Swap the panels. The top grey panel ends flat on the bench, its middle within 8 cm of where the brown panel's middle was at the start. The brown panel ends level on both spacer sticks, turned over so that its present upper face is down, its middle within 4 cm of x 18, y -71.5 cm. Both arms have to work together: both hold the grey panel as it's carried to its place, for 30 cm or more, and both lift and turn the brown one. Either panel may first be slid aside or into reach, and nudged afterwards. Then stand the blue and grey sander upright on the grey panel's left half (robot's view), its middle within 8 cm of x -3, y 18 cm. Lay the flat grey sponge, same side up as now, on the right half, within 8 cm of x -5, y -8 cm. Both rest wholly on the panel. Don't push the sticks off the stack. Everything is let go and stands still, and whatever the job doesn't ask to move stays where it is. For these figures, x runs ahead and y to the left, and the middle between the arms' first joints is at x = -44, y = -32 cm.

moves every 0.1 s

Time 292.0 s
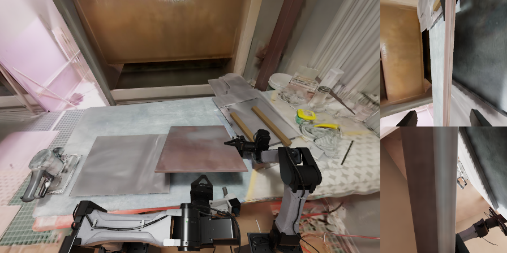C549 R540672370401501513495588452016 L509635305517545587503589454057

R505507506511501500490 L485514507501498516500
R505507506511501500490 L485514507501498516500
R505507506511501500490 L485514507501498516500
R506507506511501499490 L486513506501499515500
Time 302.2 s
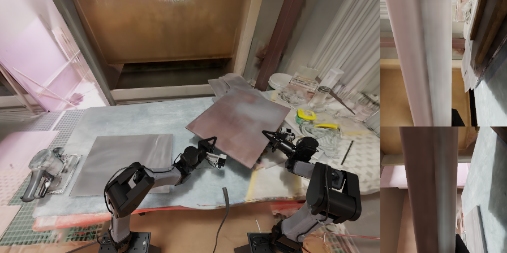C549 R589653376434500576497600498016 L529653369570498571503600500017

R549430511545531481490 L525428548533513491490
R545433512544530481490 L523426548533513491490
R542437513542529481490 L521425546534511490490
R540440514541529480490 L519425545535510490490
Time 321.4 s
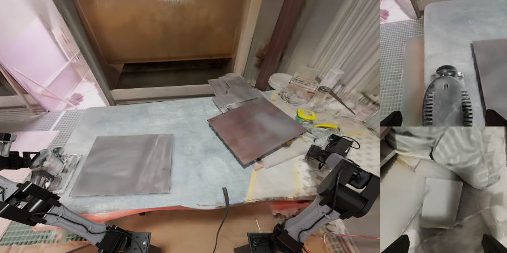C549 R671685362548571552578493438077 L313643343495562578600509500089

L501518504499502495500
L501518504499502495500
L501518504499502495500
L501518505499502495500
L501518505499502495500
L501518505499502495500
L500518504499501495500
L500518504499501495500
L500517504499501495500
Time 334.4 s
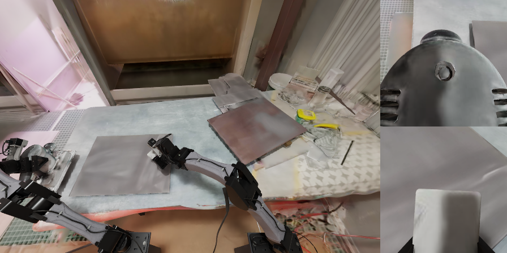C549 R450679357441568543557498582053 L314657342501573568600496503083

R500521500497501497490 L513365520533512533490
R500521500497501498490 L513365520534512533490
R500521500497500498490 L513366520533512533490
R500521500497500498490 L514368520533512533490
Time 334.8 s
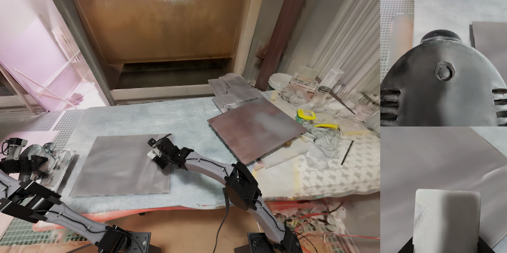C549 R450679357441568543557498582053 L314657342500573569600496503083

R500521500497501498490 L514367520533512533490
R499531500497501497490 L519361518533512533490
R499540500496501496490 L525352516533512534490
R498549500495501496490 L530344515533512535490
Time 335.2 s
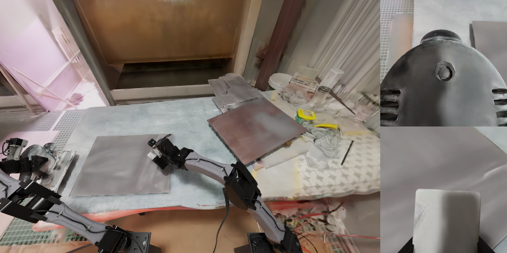C549 R450682357442570542557498582053 L314657342501573569600496503083

R497553500495501496490 L535337515533511536490
R496552500496502498490 L540329515533511537490
R496549500496502499490 L545322516533510538490
R497547500497502499490 L551320520532509537490
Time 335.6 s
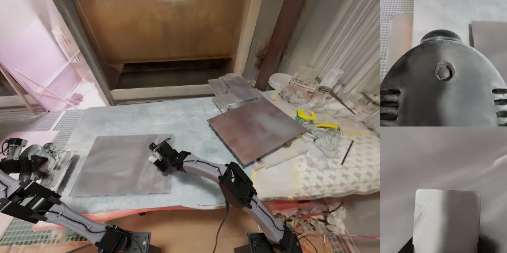C549 R450691357444572541558499582053 L315656342500573568600496504083

R498548499 L557319526532509538490
R500542498 L564322535532509537490
R500535497 L568329541532510536490
R500528497 L568337547533510534490
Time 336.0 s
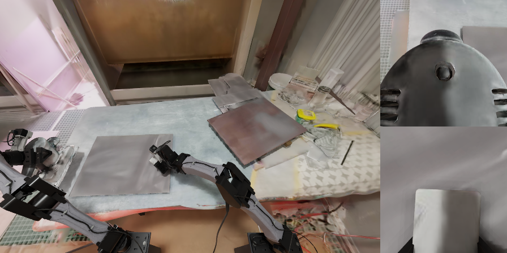C549 R449696358444572541558499581053 L326647347498576565600499505083

R500525497 L562346549533509533490
R500526497498500499527 L556352549534507533490
R501526496497500499527 L551354546535504533490
R501527496497500499523 L549354542538502534490
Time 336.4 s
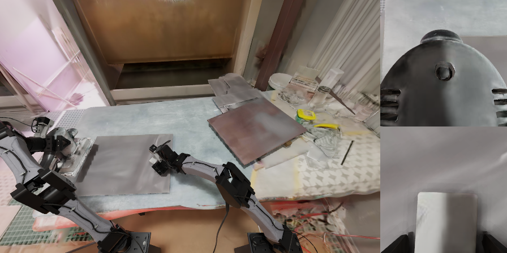C549 R449695358443571541558499581078 L342646359503579561600496501083

R502528496497501498500 L549350540541502534490
R502527496497501498500 L550346539545502533490
R502527496497501498500 L549342541547502532490
R502527496497501498500 L547341543550501532490
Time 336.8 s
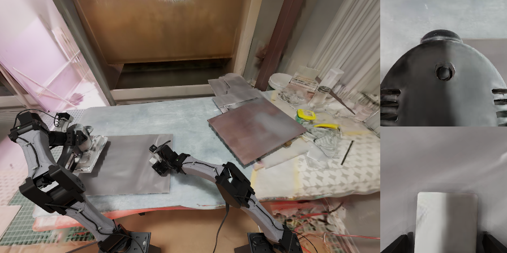C549 R449696358443571541558499581079 L358648367502582558600496502083

R502527496497501498500 L544341544552501531490
R506517494497500498500 L540345544553500529490
R509506492497500498500 L535347543554500527490
R512493490497500498500 L522354538554499527490
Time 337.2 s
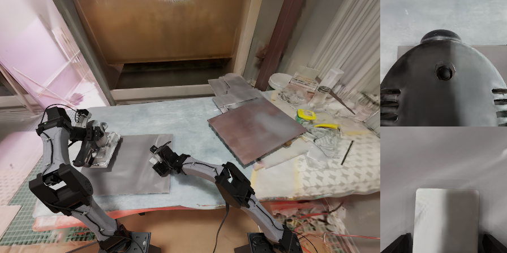C549 R449697357443571541558500581079 L374652375503582557600496501083

R515481488498500498500 L509359534555499527490
R520472486 L497358530555498528490
R521463486 L488354528555498529490
R521458486499501500500 L483346528555498530490
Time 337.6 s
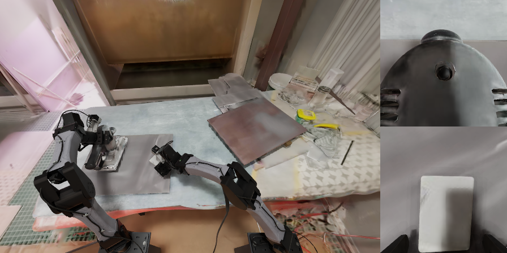C549 R454691354444573540558500581079 L379662376504583555600494502083

R522459487 L484339530555500530490
R526464485499502499500 L485342530553500528490
R530469484498503499500 L487349529550500526490
R533471483498504498500 L488363525545500523490
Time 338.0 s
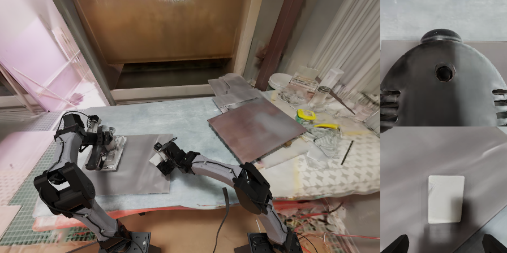C549 R460680350444572540559501581079 L378663376502582557600496503083

R535469484499505499500 L488377523540500521490
R539468484499506499500 L488393520534499519490
R542468483499507499500 L489410517529499516490
R547470481499508499500 L490426512523498514490
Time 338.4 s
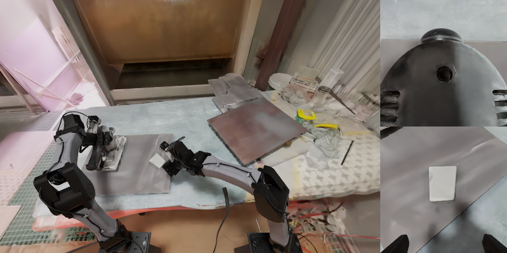C549 R469671345445572542562501579079 L378663376502582557600495504083

R551472480499509498500 L492442508517498512490
R539483486499508498500 L493454503513498510490
R524491493499506498500 L494466499508498508490
R513501498499504497500 L494465499508498508514
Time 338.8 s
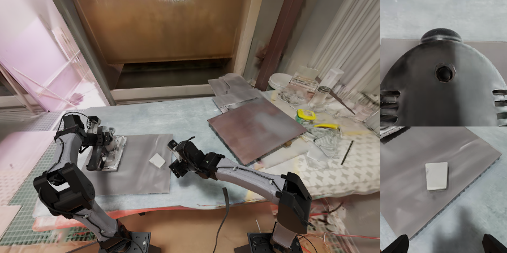C549 R478662341446571546566501575079 L378664376502582557600495504083

R511508498498503496500 L494465499508498508510
R510508497498502497500 L494464500508498508509
R509507498499502497500 L493467503509498508500
R509506498499502497500 L493475504507498507500
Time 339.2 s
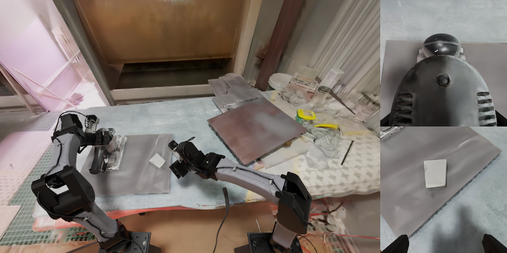C549 R479663341447572546566501575079 L378660374500581558600497504092

R508504498499502498500 L493478504506498507500
R508504498 L493478504506498507500
R508504498 L493478504506498507500
R508504498 L492465502513498507500
R507503498 L493452500519498508500
R507503498 L495442497521498508500
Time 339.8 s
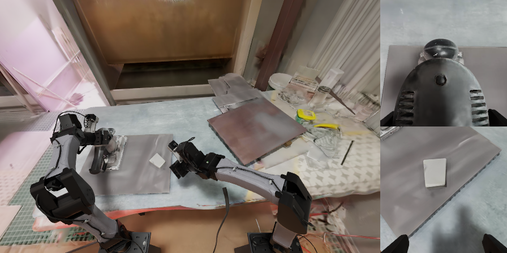C549 R479664341448572546567501575079 L379656374499577563600498504092

R507502498 L494437495521498508500
R507502499 L492440493516498506500
R507502498 L493446490510498504500
R507502498 L493448485506498503500
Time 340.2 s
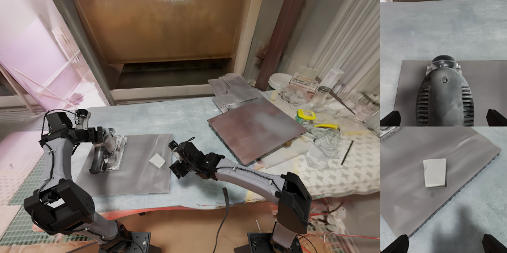C549 R479664341448572546567501575079 L377642372497569573600500504092

R507503498 L494446478504499503500
R507502498 L496450470502499503500
R507502498 L498454464500500503500
R507502499 L499454459498500503500
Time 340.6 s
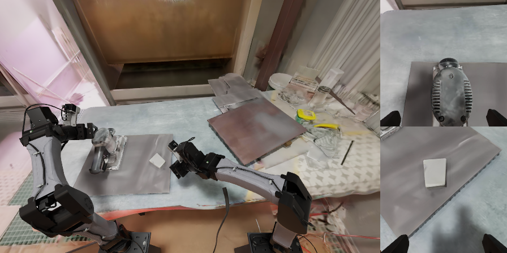C549 R479664341448572546567501575079 L375630366496568574600501505092

R507503498 L500453456498500503500
R507503498 L502465465498500502500
R507502498 L505481476
R507503498 L507493485
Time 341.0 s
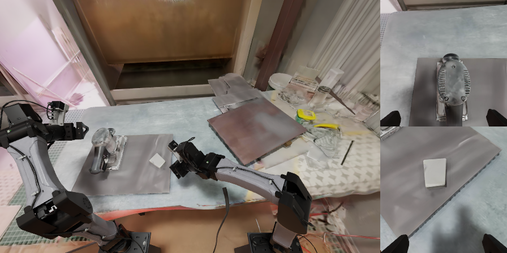C549 R479664341448572546567501575079 L374622359496569572600501504092

R507502498 L505493490
R507502498 L502490492
R507502498 L501489494501500503500
R507503498 L500488494502500504500
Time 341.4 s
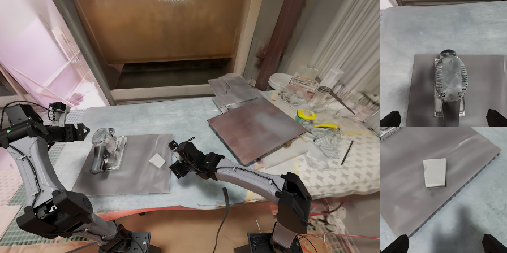C549 R479664340448572546567501575079 L375623358497570571600500504092

R507502498 L500488495502499504500
R507502499 L499488495502499504500
R506500499 L499488495502499504500
R506500499 L499488495502499504500
R506501499 L499488495502499504500
R506500499 L499488495502499504500
R506500498 L499488495502499504500
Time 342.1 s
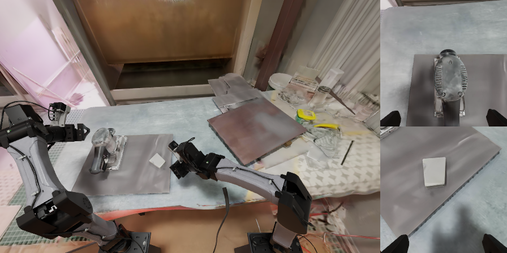C549 R479664340448572546567501574079 L375623358498570571600500503092

R506500498 L499488495502499503500
R506501499 L499488495502498503500
R506500499 L499491495501498503500
R506500499 L499495496
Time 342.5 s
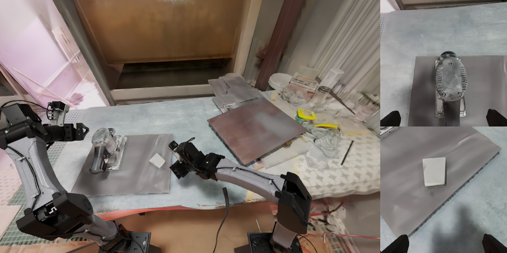C549 R479664340448572546567501574079 L375620357497569572600502503092

R506500499 L498497497
R506500499 L498497497
R506501499 L498497497
R505500499 L497497497
R504499499 L497497498
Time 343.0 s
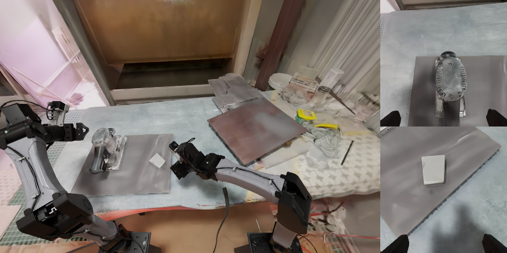C549 R480665340449573546567501574079 L375620357496569572600502503092

R503498499 L497498498
R503497499 L497498498
R503497499 L497499498
R503497499 L497499498
R503497499 L497499498
R503497499 L497499498
R502498500 L497499498
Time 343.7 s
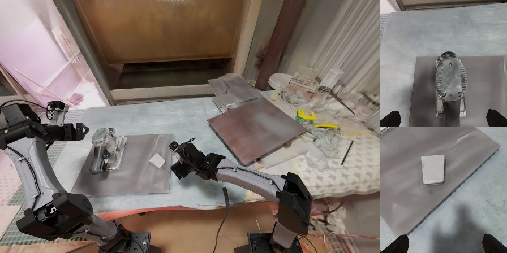C549 R480665340449573546567501574079 L375620357496569573600502503092

R502499500 L498499498
L498499498
L498499498
L498499498
L498499498
L498499498
L498499498
L498499498
L499499498
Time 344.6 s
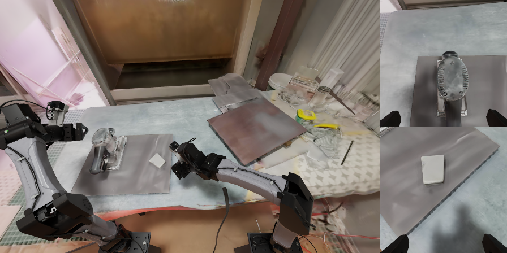C549 R480664340449573546568500574079 L374620357495569572600503504092

L500498499
hold
hold
hold
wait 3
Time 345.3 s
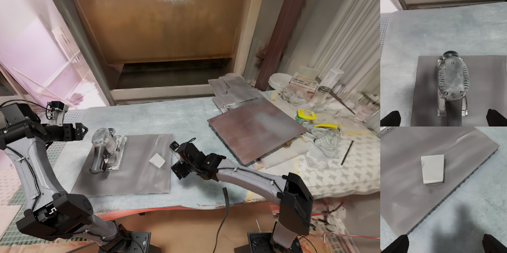C549 R480665340449573546568500574079 L374620357494569572600504504092

hold
hold
hold
hold
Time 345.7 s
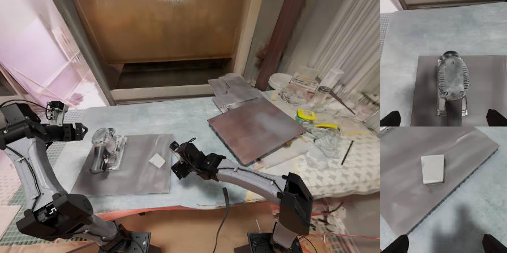C549 R480665340449573546568500574079 L374620357494569572600504504092

hold
hold
hold
hold
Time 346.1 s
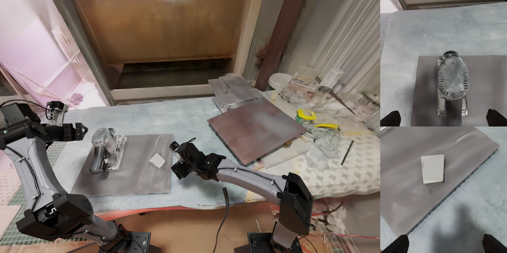C549 R480665340449573546568500574079 L374620357494569572600504504092

hold
hold
hold
hold
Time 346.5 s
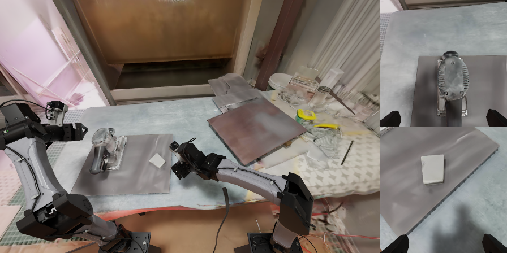C549 R480665340449573546568500574079 L374620357494569572600504504092

hold
hold
hold
hold
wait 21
done
